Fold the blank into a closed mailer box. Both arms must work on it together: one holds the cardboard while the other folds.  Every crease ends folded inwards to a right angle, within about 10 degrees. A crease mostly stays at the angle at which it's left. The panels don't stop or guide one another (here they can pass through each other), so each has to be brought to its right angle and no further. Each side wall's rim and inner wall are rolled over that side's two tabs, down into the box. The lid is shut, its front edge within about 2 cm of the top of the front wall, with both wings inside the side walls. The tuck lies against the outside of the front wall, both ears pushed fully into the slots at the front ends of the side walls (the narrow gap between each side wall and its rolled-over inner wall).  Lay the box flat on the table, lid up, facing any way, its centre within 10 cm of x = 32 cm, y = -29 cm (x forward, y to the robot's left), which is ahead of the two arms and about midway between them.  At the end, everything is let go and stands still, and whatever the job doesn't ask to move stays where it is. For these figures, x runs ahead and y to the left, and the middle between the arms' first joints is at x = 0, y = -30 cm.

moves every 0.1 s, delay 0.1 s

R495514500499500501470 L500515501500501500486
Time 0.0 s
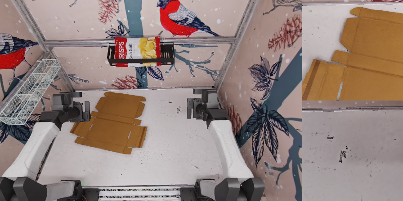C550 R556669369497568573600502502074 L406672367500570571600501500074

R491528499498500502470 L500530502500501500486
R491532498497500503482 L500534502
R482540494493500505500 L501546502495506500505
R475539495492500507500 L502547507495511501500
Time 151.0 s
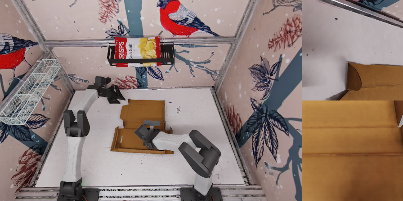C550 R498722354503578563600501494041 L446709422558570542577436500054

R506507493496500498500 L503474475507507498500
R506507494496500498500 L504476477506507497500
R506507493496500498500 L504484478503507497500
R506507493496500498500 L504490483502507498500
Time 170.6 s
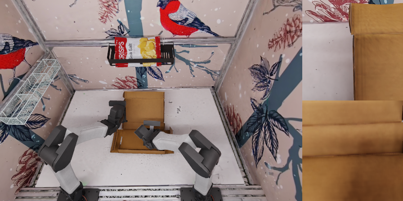C550 R497722354503578563600501494041 L452704393503546589600501496001

R506507494496499498500 L503439493533499492499
R506507494496500497500 L502439492533498492499
R506507494496499497500 L502438491534498491499
R507507494496500498500 L501437490534498490499
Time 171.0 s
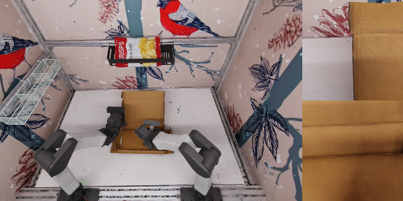C550 R497722354503578563600501494041 L451702389503531595600501496001

R506507494496500498500 L501439488533499490499
R506507494496500497500 L500440486532499490499
R506507494496499497500 L500445485530499490499
R507507494496499497500 L500451485528499490499
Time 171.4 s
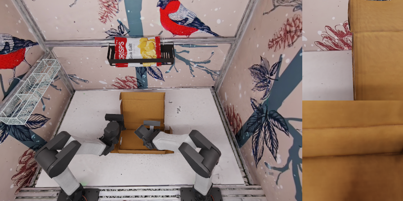C550 R497722354503578563600501494041 L451700384504517599600502495002

R507507494496500497500 L500459488524499491499
R506507494496500497500 L500467489521499492499
R507507494496500497500 L501475490516500494499
R507507494496500497500 L501482490512501495499
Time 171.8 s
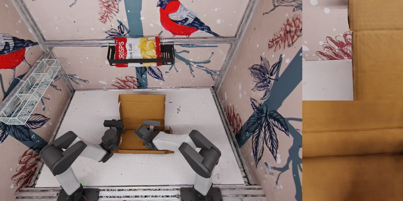C550 R497722354503578563600501494041 L451699380505505600600502495002

R507507494496500497500 L502489491507501497499
R506507494496500498500 L502496491503502498499
R506506494496500498500 L502496492502502499499
R506506494496499498500 L501496492502501499499
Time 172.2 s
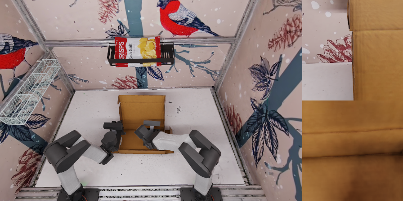C550 R497722354503578563600501494041 L451699379505501600600502495002

R506507494496500498500 L501496492
R506506494496500498500 L501496492
R506507494496500498500 L501496492502502499499
R506506494496499498500 L501496492502502499499
R506506494496499498500 L501496494
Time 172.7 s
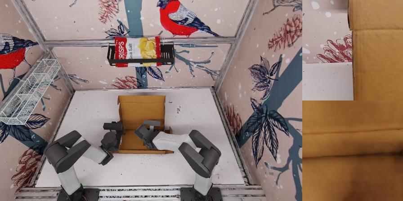C550 R497722354503578563600501494041 L451699378505500600600502495002

R506506494496500498500 L501496496
R506506494497500497500 L501496498
R506506494496500497500 L501496499
R506506494496499498500 L501496500
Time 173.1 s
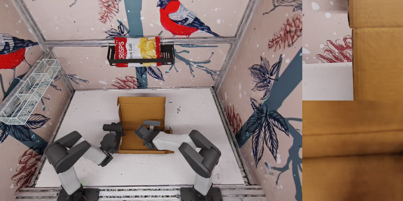C550 R497722354503578563600501494041 L451699377506500600600502494001

R506506494496500498500 L501496500
R506506494496500498500 L501496500
R506506494496499498500 L501496500
R506506494496499498500 L501496501
R506506494496500498500 L501496501
R506506494497500498500 L501496501
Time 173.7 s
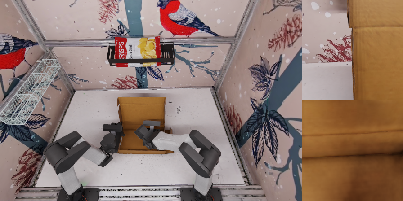C550 R497722354503578563600501494041 L451699377506500600600502494001

R506506494496500498500 L501496501
R506506494496500498500 L501496501
R506506494496499498500 L501496501
R506506494496499498500 L502496501
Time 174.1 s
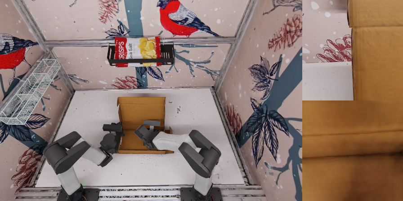C550 R497722354503578563600501494041 L451699377506500600600502494001

R506506494496500498500 L501496501
R506506494497500498500 L501496501
R506506494496500498500 L501496501
R506506494496500498500 L501496501
R506506494496499498500 L500499500500499499509
R506506494496499498500 L499502499499498499500
R506506494496500498500 L497504497498497500500
R506506494496500497500 L496506495496497500500
R506506494496500498500 L495507493495496500500
R506506494496500498500 L495509491494495500500
R506506494496499498500 L494509491495495499500
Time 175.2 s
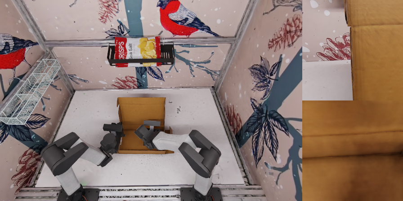C550 R497722354503578563600501494041 L451699376506502600600503494002

R506506494497499498500 L494509490495495499500
R506506494496499498500 L495508491496496498500
R506506494496499498500 L496506491497496498500
R506506494497500498500 L497504494498497498500
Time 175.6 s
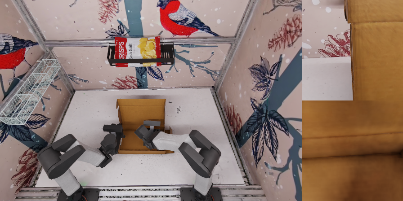C550 R498722354503578563600501494041 L451699374505505600600503495002

R506506494497500498500 L498501495499498498500
R506506494496499498500 L498501497499498498500
R506506494496499498500 L499501497500498498500
R506506494497499498500 L499501498500498497500
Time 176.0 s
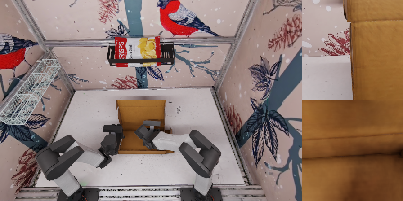C550 R498722354503578563600501494041 L451699373505506600600503495002

R506506494497500498500 L498501498500498497500
R506506494496500498500 L499501498500498497500
R506506494496499498500 L499501498500498497500
R506506494497499498500 L498501498500498497500
R506506494497499498500 L498500499
R506506494497500498500
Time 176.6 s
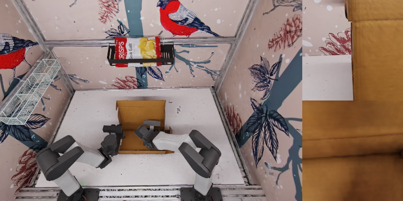C550 R498722354503578563600501494041 L451699372504506600600502496002

R506506494497500498500
R506506494496499498500
R506506494497499498500
R506506494497500498500 L499500501500499500524
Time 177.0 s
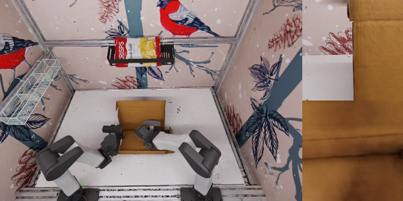C550 R498722354503578563600501494041 L451699372504506600600501496002

R506506494497499498500 L500500501500499500524
R506506494496499498500 L499501501500499501515
R506506494496499498500 L498501501
R506506494497500498500 L497501502
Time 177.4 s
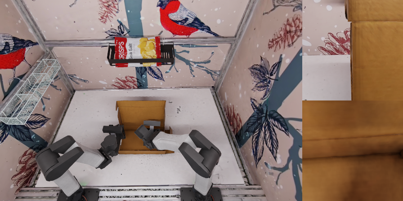C550 R498722354503578563600501494041 L451699372504506600600500496027

R506506494497500498500 L497501501
R506506494497499498500 L497501501
R506506494497499498500 L496507500497499502500
R506506494497500498500 L495513499495498503500
R506506494496500498500 L493521492490498506500
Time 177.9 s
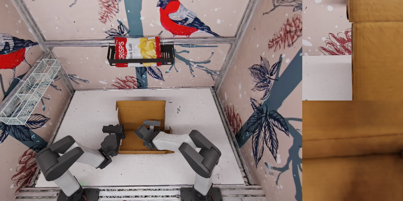C550 R498722354503578563600501494041 L451699372504505600600500496027

R506506494497499498500 L491529485484498508500
R506506494497499498500 L489532477480498508500
R506506494497500498500 L489531471477498508500
R506506494497499498500 L492530466475500506500
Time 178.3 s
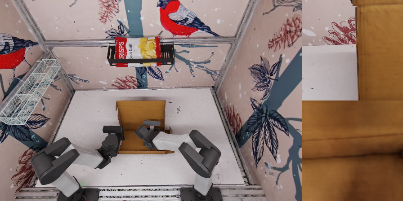C550 R498722354503578563600501494041 L449703370501514599600504498027

R506506494496499498500 L492530463474501505500
R506506494496499498500 L497523465474504499500
R506506494497499498500 L504516467475508492500
R506506494497500498500 L511508474478512484540
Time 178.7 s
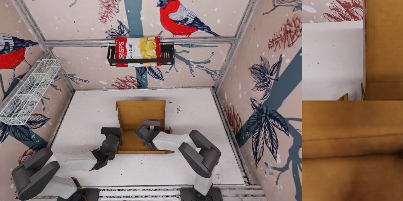C550 R498722354503578563600501494041 L447707360501534594600503497027

R506506494497499498500 L515504478480515478540
R506506494497499498500 L510504484481514475530
R506506494497499498500 L508506486482515473509
R506506494496499498500 L505512486481514474500
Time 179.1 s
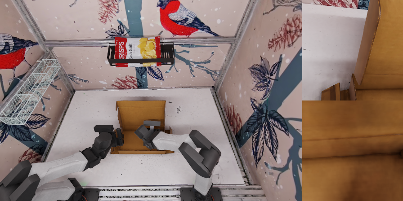C550 R498722354503578563600501494041 L448704357517542589598481490070

R506506494496500498500 L503519485480513476500
R506506494497499498500 L502522484480511479500
R506506494497499498500 L502522484480509480500
R506506494496499498500 L501522486481507483500
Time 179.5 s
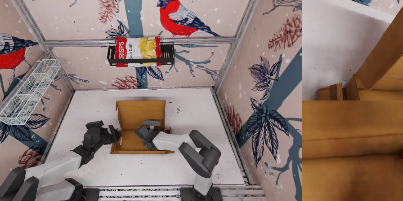C550 R498722354503578563600501494041 L445704358531546583590458490070

R506506494496499498500 L500524489482506486500
R506506494497499498500 L499523491484504490500
R506506494497500498500 L497520494488502492500
R506506494497499498500 L498515496492501495500
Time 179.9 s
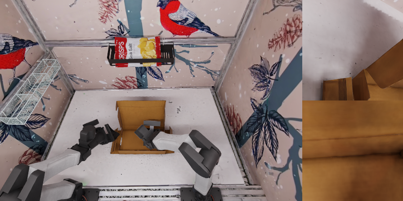C550 R498722354503578563600501494041 L442709359537551577584446495070

R506506494496499498500 L498512499494501497500
R506506494497499498500 L500511499496501498500
R506506494497499498500 L500511499497501498500
R506506494496500498500 L501512497496501498500
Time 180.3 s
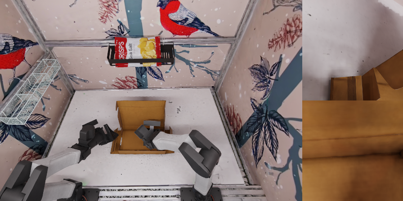C550 R498722354503578563600501494041 L440711359536554576584445498070

R506506494496499498500 L501515494495501499500
R506506494497499498500 L501515492495501499500
R506506494497499498500 L501513492495502499500
R506506494497500498500 L501511493496501498500
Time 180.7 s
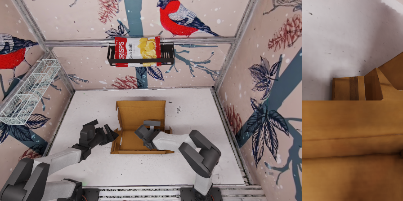C550 R498722354503578563600501494041 L440712359536554576584446499070

R506506494496500498500 L501509494496501498500
R506506494497500498500 L501509494496502498500
R506506494497499498500 L501509494496502498500
R506506494497499498500 L501508494496502499500
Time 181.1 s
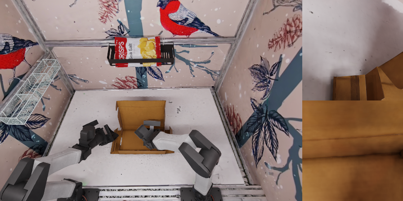C550 R498722354503578563600501494041 L440713359536554576584445499070

R506506494496499498500 L502505495497501499500
R506506494497500498500 L502502498
R506506494497499498500 L501501498
R506506494497499498500 L501501499
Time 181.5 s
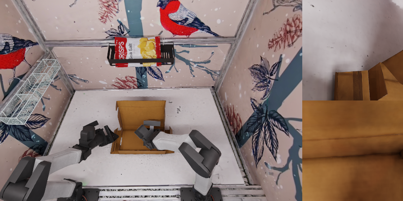C550 R498722354503578563600501494041 L440715358538556574583444500070

R506506494497499498500 L500501499
R506506494496499498500
R506506494496499498500 L502502499
R506506494497499498500 L503502499
R506506494497499498500 L505502499
R506506494497499498500 L506502500
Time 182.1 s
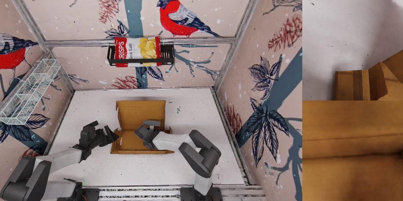C550 R498722354503578563600501494041 L440715358538556573583444500070

R506506494496500498500 L508501501
R506506494496499498500 L507500502
R506506494497499498500 L504498504502498501500
R506506494496499498500 L501496506503498501500
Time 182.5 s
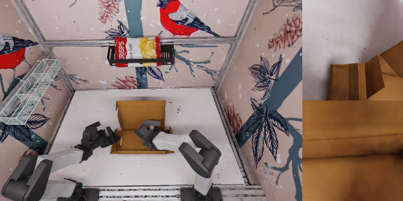C550 R498722354503578563600501494041 L443716356540558571582443500070

R506506494497500498500 L501495506503498501500
R506506494497499498500 L501493506503498501500
R506506494497499498500 L501492506503498501500
R506506494496499498500 L502490505503499501500
R506506494497499498500 L502489505503499501500
R506506494497499498500 L502488505503499501500
R506506494496499498500 L502488506503498501500
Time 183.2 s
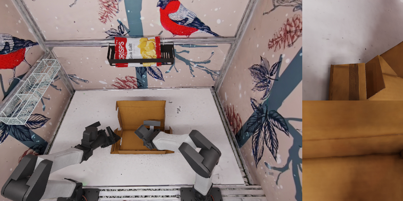C550 R498722354503578563600501494041 L443716356539558572583444501070

R506506494496499498500 L502488506503499501500
R506506494497499498500 L502488506503499501500
R506506494497500498500 L502488506503499501500
R506506494497499498500 L502488506
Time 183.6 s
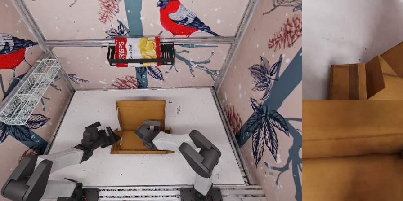C550 R498722354503578563600501494041 L443716356539558572583444501070

R506506494497499498500 L502488506
R506506494497499498500 L501488506
R506506494496499498500 L501490506503499499500
R506506494497499498500 L501492506503499499500
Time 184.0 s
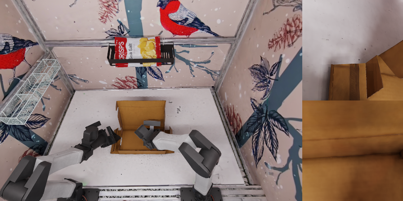C550 R498722354503578563600501494041 L443715356538559572584445501070

R506506494497499498500 L501493506
R506506494497499498500 L501494505
R506506494496499498500 L501495504
R506506494496499498500 L501497503
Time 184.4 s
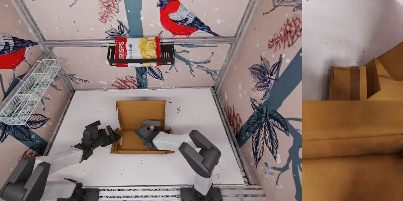C550 R498722354503578563600501494041 L443714357537558572583445501070

R506506494497499498500 L501497502
R506506494497499498500 L501497502
R506506494496499498500 L501497502
R506506494496499498500 L501498502
R506506494496499498500 L501498502
R506506494497499498500 L501498502
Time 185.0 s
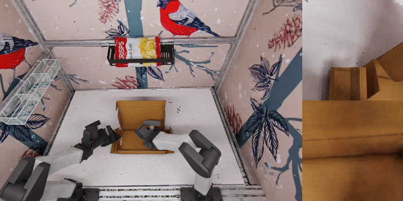C550 R498722354503578563600501494041 L443714357537557573583445501070

R506506494497499498500
R506506494497499498500
R506506494496499498500
R506506494496499498500
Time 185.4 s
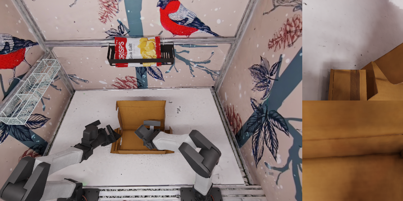C550 R498722354503578563600501494041 L443713358537556574583444501070

R506506494496499498500
R506506494497499498500 L499502499
R506506494497499498500 L498500500500501500500
R506506494497499498500 L497499501501502500500
R505506494496499498500 L497501502501501500500
R506506494496499498500 L498502503502500500500
R505506494496499498500 L498505502500500500500
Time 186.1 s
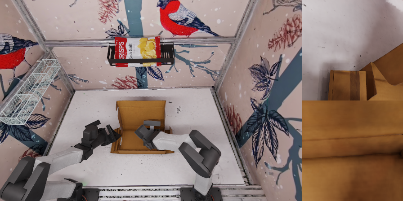C550 R498722354503578563600501494041 L443713358537556574583444500070

R506506494497499498500 L499509499499499500500
R506506494497499498500 L500513496496499501500
R505506494497499498500 L501516493495499502500
R505506494496499498500 L500517491493499502500
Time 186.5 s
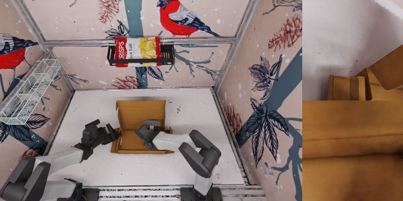C550 R498722354503578563600501494041 L444711360538553576582443498070

R505506494496499498500 L501518489492499503500
R505506494496499498500 L498516490491498504500
R505506494497499498500 L496515491491496505500
R506506494497499498500 L492512494493493509500
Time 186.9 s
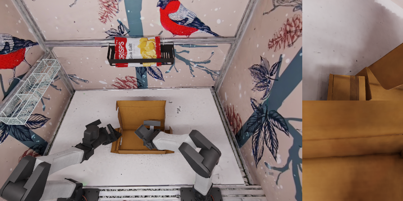C550 R498722354503578563600501494041 L445712360536553577583444500070

R505506494496499498500 L488509497496490513500
R505506494496499498500 L487506500500488519500
R505506494496499498500 L485502502503487523500
R505506494496499498500 L487500503506487526500
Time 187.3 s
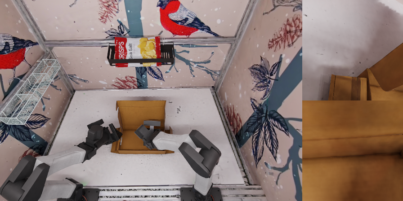C550 R498722354503578563600501494041 L445711360528555578587451503070

R505506494497499498500 L489498503508489527500
R506506494497499498500 L492500501508491528500
R505506494496499498500 L493505499506493529500
R505506494496499498500 L494513497504494528500
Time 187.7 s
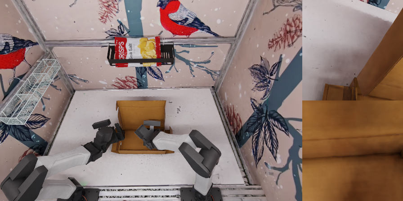C550 R498722354503578563600501494041 L450706361512548587595469504070

R505506494496499498500 L496515497503496527500
R505506494496499498500 L497517496502498525500
R506506494497499498500 L500517496501500522500
R505506494497499498500 L501517496499501518500
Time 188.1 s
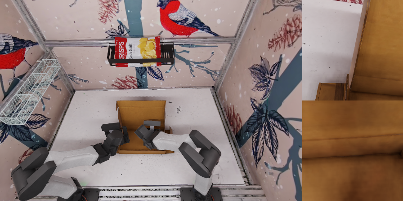C550 R498722354503578563600501494041 L454708360503545589599488503070

R505506494496499498500 L501517495497502515500
R505506494496499498500 L500516496497502511500
R505506494496499498500 L500516495496502508500
R505506494497499498500 L496516496496501508500
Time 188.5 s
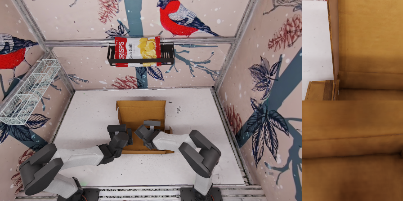C550 R498722354503578563600501494041 L458710359503545589600494500070

R505506494497499498500 L494514497496501507500
R505506494496499498500 L493513497496500507500
R505506494496499498500 L493513497496500507500
R505506494496499498500 L492513497496500507500
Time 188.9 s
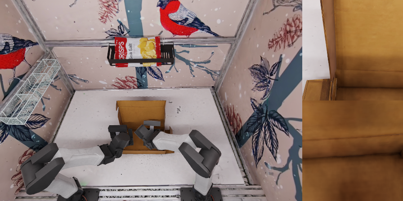C550 R498722354503578563600501494041 L458710359503545589600495499070

R505506494496499498500 L492514496496500507500
R505506494497499498500 L491514496496500507500
R505506494497499498500 L492511496497500506500
R505506494496499498500 L493508497498500505500
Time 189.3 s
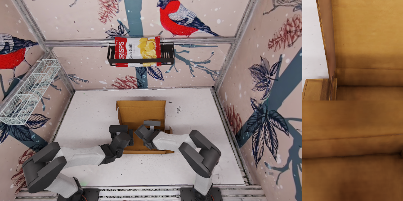C550 R498722354503578563600501494041 L458712359503546589600497499070

R505506494496499498500 L494505497498500504500
R505506494496499498500 L494504498499499503500
R505506494496499498500 L495503498
R505506494497499498500 L497502499
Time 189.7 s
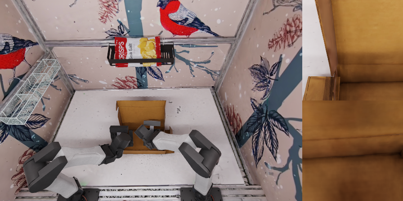C550 R498722354503578563600501494041 L457713358501548588600501498070

R505506494497499498500 L498501500
R505506494496499498500
R505506494496499498500
R505506494496499498500 L497507494494503502500
R505506494497499498500 L494513489489505504500
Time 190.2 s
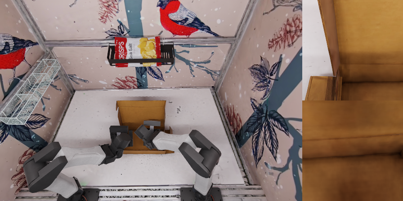C550 R498722354503578563600501494041 L456713358500548588600502499070

R505506494496499498500 L491514485483507504500
R505506494496499498500 L489511485480507503500
R505506494496499498500 L489502489481506499500
R505506494497499498500 L490494492483505497500
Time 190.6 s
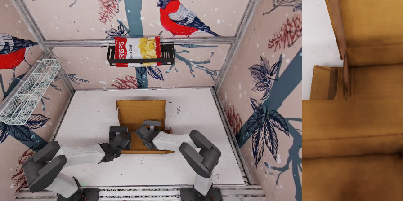C550 R498722354503578563600501494041 L452718355498560580600508496070

R506506494497499498500 L491488498488504494500
R505506494496499498500 L493485503491503493500
R505506494496499498500 L497483509497502492500
R505506494496499498500 L502481514501501491500
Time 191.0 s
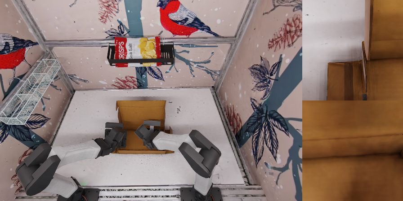C550 R498722354503578563600501494041 L445718355498570572600507497070

R505506494497499498500 L507482516505500491500
R505506494497499498500 L510483518507500491500
R505506494496499498500 L512486516507501491500
R505506494496499498500 L513489515507501492500
